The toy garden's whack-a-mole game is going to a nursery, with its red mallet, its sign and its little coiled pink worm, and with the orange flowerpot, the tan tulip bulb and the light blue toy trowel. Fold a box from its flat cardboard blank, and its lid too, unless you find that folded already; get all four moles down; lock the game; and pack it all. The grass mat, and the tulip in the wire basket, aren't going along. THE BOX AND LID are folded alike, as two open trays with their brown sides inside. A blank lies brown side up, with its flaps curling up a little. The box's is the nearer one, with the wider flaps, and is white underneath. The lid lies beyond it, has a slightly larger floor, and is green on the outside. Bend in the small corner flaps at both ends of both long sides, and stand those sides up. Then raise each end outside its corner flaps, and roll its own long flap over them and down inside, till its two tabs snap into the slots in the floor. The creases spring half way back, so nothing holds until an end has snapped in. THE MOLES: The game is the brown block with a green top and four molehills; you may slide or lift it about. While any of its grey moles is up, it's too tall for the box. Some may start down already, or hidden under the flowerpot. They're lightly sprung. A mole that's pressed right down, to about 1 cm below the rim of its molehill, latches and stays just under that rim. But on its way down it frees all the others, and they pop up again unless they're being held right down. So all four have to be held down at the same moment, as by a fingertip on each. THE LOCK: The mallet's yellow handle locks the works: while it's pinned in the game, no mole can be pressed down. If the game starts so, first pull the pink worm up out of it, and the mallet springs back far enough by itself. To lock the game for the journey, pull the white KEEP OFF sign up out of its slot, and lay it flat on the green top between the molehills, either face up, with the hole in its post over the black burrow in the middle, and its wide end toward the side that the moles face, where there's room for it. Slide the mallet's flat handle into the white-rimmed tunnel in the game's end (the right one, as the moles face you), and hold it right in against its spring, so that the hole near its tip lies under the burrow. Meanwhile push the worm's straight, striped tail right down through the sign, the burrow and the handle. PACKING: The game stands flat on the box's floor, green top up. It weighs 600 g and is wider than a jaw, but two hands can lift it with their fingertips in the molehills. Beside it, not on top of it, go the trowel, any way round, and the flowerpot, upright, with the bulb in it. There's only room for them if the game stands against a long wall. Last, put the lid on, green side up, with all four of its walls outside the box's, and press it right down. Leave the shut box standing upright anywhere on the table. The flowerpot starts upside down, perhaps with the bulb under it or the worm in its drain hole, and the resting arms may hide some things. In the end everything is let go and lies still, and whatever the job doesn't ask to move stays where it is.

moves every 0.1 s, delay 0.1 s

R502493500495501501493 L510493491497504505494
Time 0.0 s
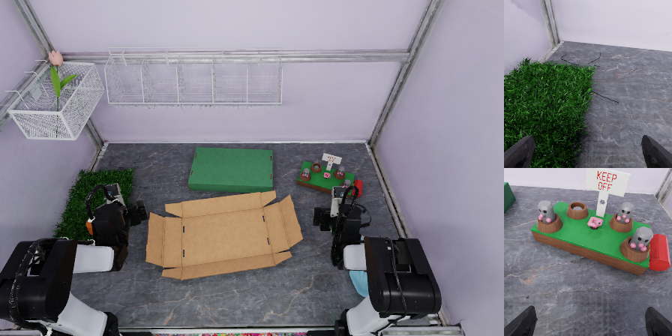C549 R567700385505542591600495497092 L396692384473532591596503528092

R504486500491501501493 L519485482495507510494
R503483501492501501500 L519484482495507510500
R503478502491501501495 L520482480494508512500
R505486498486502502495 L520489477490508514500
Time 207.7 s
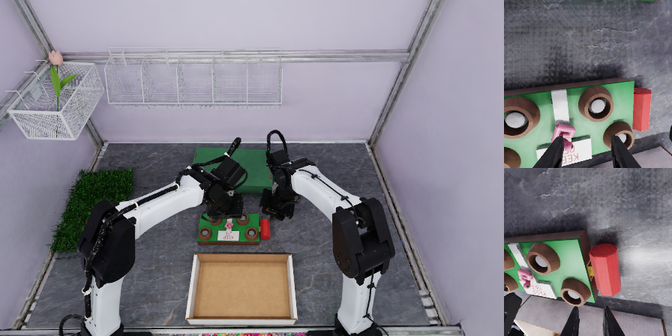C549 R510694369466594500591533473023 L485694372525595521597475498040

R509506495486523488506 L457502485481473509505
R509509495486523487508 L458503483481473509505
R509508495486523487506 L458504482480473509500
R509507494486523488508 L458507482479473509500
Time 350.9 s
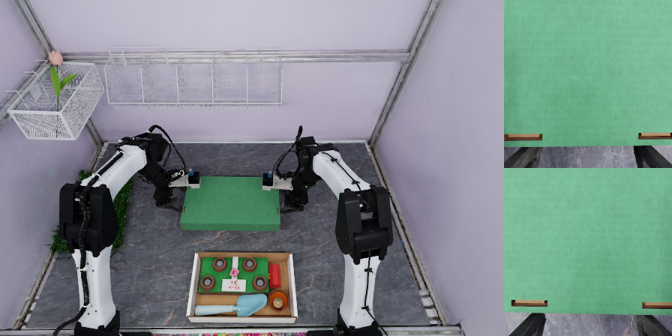C549 R524692383456590500503501600077 L444692385542591497498497400078

R498482491 L522475491501500493500
R497485492 L522479494502501493500
R497485494 L522479495502501493500
R497485495 L521479496503501493500
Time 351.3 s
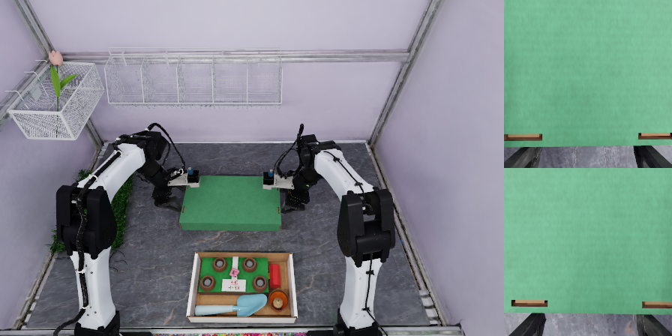C549 R524692381456590499503502600077 L444691384542591495498496400078

R497485495 L521479497503501493500
R497485495 L521479497503501492500
R497485495 L521479497503501492500
R497486496 L521479497503501493500
R497486496 L522479497503501493500
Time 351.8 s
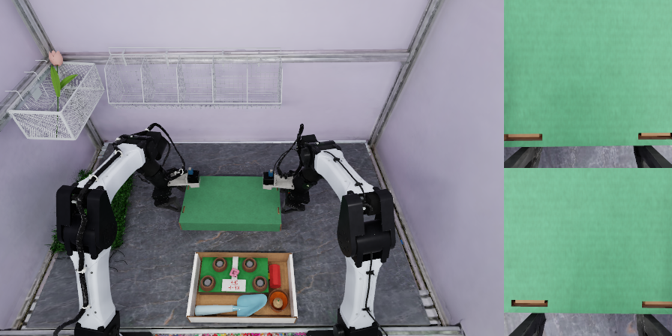C549 R524691381456590499503503600077 L444691383542591495498495400078

R497486496 L521479497503501493500
R497486496 L521479498504501492500
R497486497 L521479498504501492500
R497486497 L521479498504501492500
R497488497 L522479498504501492500
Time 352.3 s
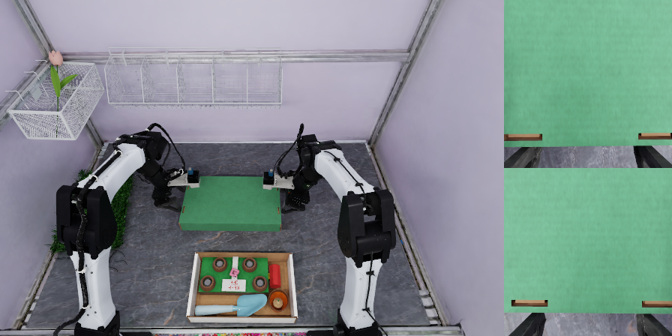C549 R524690381456590499503502600077 L444691383542591495498495400078

R497491497 L521479498504501492500
R497492497 L521479498504501492500
R497492497 L521479498504501492500
R497493497 L521479498504501492500
R497493497 L521479498504501492500
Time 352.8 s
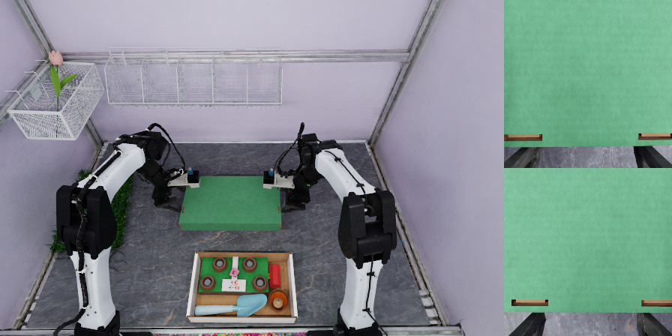C549 R524690381456590499503502600077 L444691383542591495498495400078

R497492498 L521480498504501493500
R496492498 L520483498502501493500
R495492499 L519488497501500493500
R495492499501500503500 L518489498500500493500
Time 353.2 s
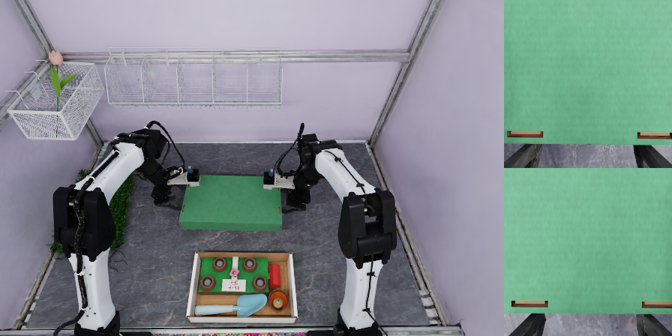C549 R525690380457590499503503600077 L445689383542591497498497400078

R495492499501500503500 L518490498501500493500
R496490485501500503500 L519488483500501493500
R497489471501500503500 L521487468500500493500
R497489457501499503500 L521486456501500493500
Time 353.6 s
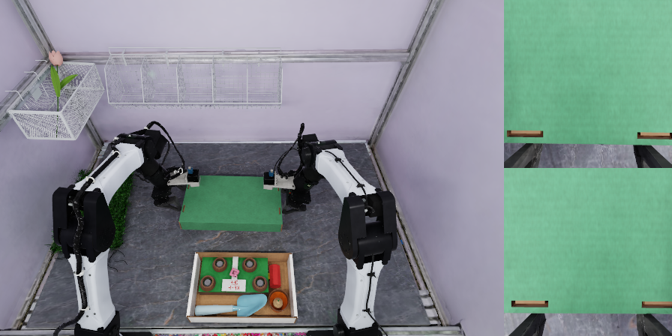C549 R526689377457590498503503600077 L445689380542591496498497400078

R496490454501499503500 L521485455502500493500
R495492458502499503500 L520486459503500493500
R496495460502500503500 L520489461502500493500
R495496460502500504500 L520492461502500493500
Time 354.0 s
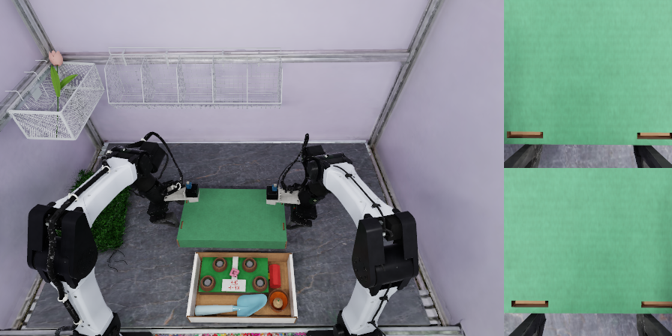C549 R527686361457590498502503600077 L447685363542591496498496400078

R495496460502500504500 L519492460502500493500
R494497463502499504500 L518493463502499493500
R494498466501499505500 L518494466502499493500
R494500467501499505500 L518496468501499493500
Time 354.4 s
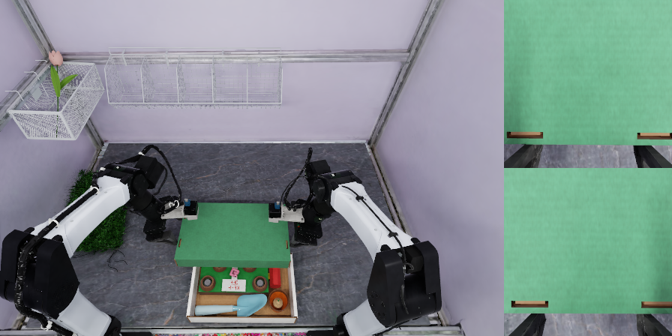C549 R528685348458591499502502600077 L448684349541591497499497400078

R494501467500500505500 L519498468501500492500
R494500466500500505500 L519498467500500492500
R494500466500500505500 L519497468501500492500
R494500469500500505500 L519496471501500491500
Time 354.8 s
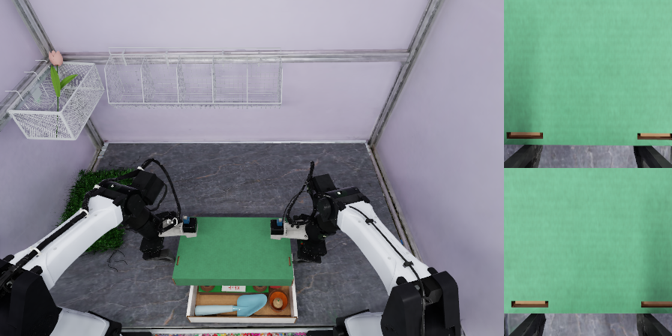C549 R528685336458591498501503600077 L448685337540592496499496400078

R494501473500500505500 L518496475501500491500
R494501479500500505500 L518497481501500491500
R493501488500500505500 L518496490501500491500
R493501491499500505500 L517496493501500491500
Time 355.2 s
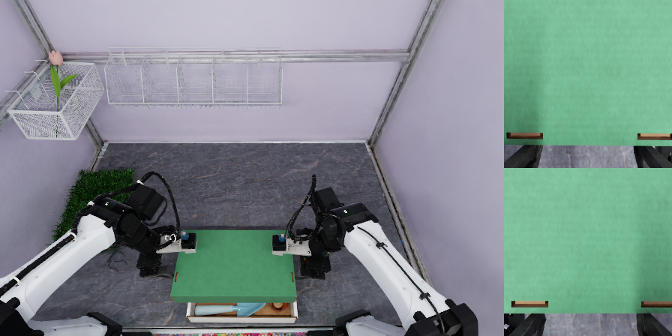C549 R529685327458591498501503600077 L449685328540592496500496400078

R492501493500500505500 L517496495501500491500
R492501492500500505500 L517496494501500491500
R493500492500500505500 L517495495502500491500
R493500493500500506500 L517495496502500491500
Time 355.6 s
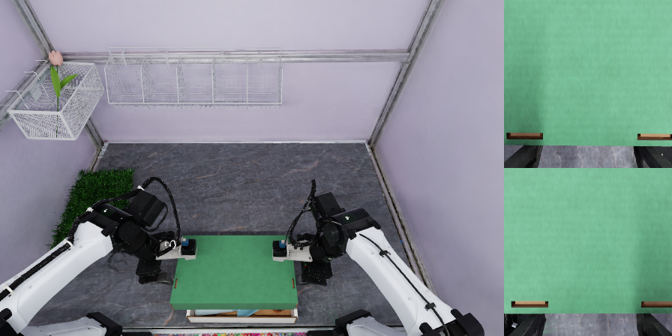C549 R529685324459591497500503600077 L449685325540592496500495400078

R492501494500500506500 L517495497502500491500
R492501494500500506500 L516496497502500491500
R492500496500500506500 L516496500502500491500
R492500499501500506500 L516495503502500491500
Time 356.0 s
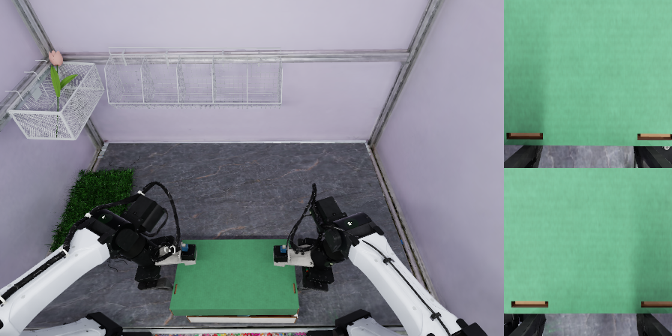C549 R530685321459591497500504600077 L450685321540592495500495400078

R492500501501501506500 L516495506502500491500
R491501502501501506500 L516495506502500491500
R491501503500500506500 L515495507502500491500
R491501504500500505500 L515495507503500491500
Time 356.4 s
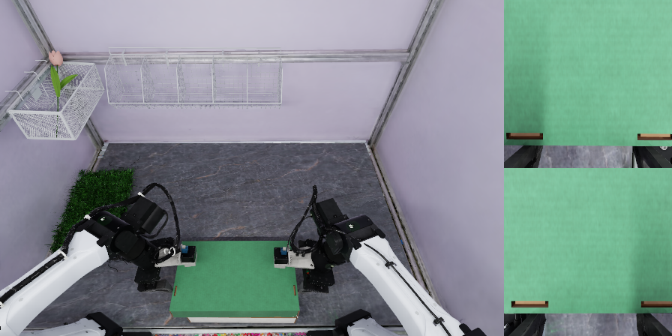C549 R530685320459591497500503600077 L450685321540592495500495400078

R491501504500500505500 L516495508503500491500
R491500504501500505500 L515495507503500491500
R492500505501500505500 L516495508503500491500
R492500505501500506500 L516495508503500491500
R492500505501500506500 L516495508503500491500
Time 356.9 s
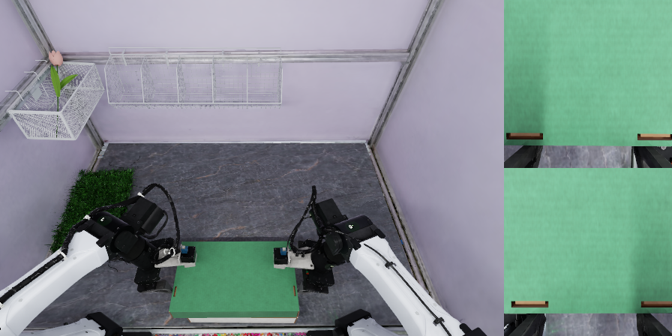C549 R529685320459591497500504600077 L450685321540592495500495400078

R492501505501500506500 L516495509503500491500
R493503506500501506500 L517498511502500491500
R495504508499501506500 L517500513501501491500
R496506509499501506500 L518502514501501491500
R497507509498501506500 L518503516500501491500
R497507509498501506500 L518503516501501490500
R497507508498501506500 L518503516501501490500
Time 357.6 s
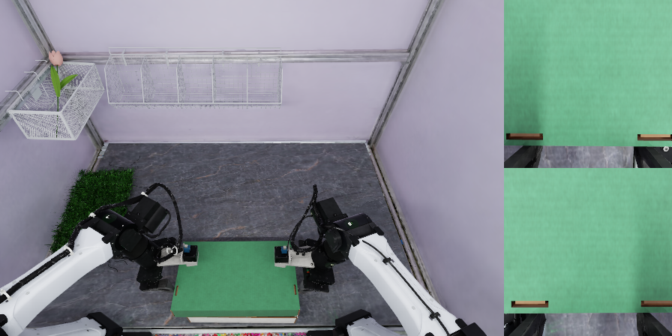C549 R530686321459591495501506600077 L450687322539592493500492400078

R496506507499500506500 L517501515501501490500
R495505505499500506500 L516500513501501491500
R494504504500500506500 L515498511502501491500
R494503503500500505500 L514496510502501491500
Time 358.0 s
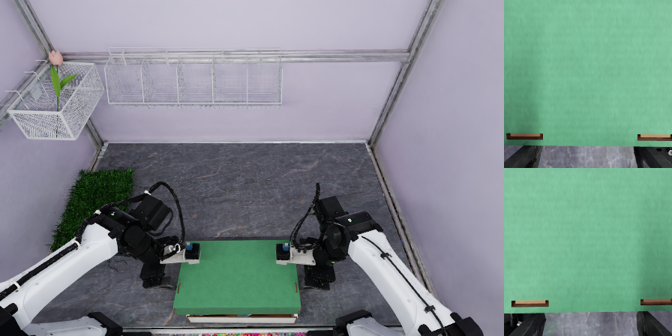C549 R531687322458591495501506600077 L451689323540591492500491400078

R494503503500501505500 L514496510502501491500
R494503503499501505500 L514496509502501491500
R494503503499501505500 L514496509502501491500
R494503503499501505500 L514496509502501491500
R494503503499501505500 L514496509502501491500
R494502503499501505500 L514496509502501491500
R494502503499501505500 L514496509502501491500
R494504503500501505500 L514499510502501491500
R494505504499501505500 L514502511502501491500
R494507504499501505500 L514506511502501491500
R494507504499501505500 L514508511502501491500
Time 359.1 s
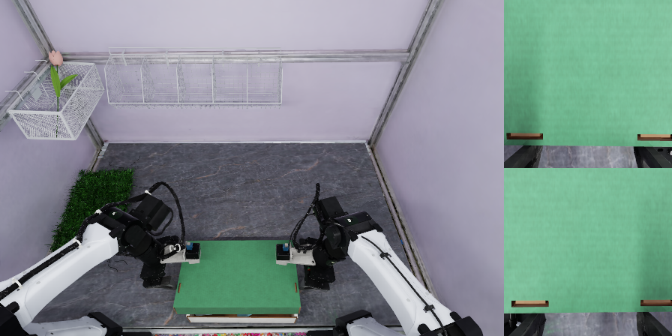C549 R531688323458591495501507600077 L451690324540591492499491400078

R494508504500501505500 L514509512502500491500
R494507504500501505500 L514508512502500491500
R494506502500501505500 L514505509502500491500
R494504499499501505500 L514502506502500491500
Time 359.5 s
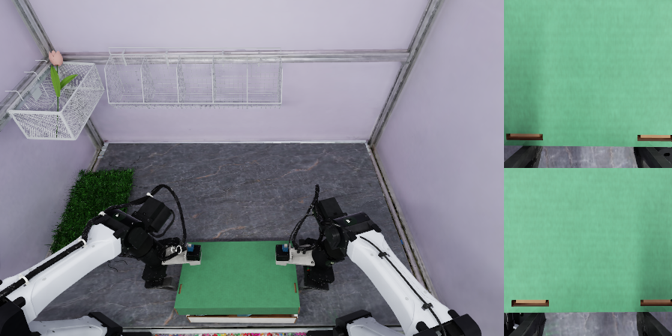C549 R531689323458591495501506600077 L451693324540591491499491400078

R494504496499501505500 L514499503502500491500
R494502494500501505500 L513498501502500491500
R494502493500501505500 L513496500503500491500
R494501493500500505500 L513495499503500491500
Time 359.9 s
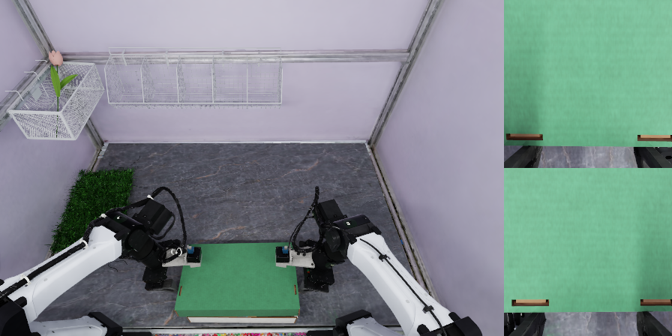C549 R531689321458591495502506600077 L451694323540591491498491400078

R495503495500500505500 L513497501504500491500
R495504496501501505500 L513499503505500492500
R495505497502501505500 L513500505505500492500
R495505498502501504500 L513501505506500492500
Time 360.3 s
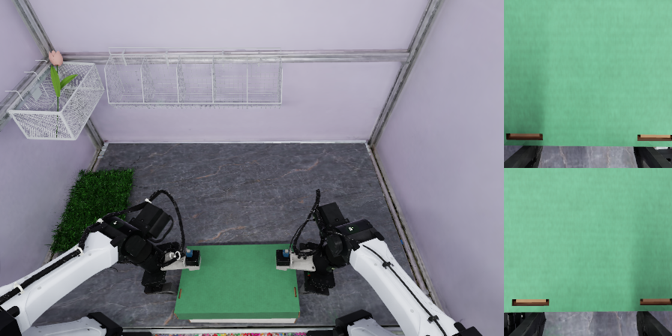C549 R531690320457590498501503600077 L451694322541591493499493400078

R495505499502500504500 L513501506506500493500
R495505500502500503500 L513501506507500493500
R495505500502501503500 L513499507506500493500
R495504500501501503500 L513498507505500493500
